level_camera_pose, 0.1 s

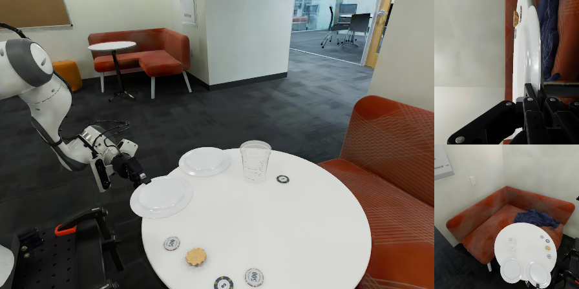R -253 506 630, 73 -1 -69, 0 100 -1, 7. Camera 509, -2 51 86, 100 5 0
R437626407573499431500600499007

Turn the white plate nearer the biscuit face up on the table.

R437622407573499431500600499000
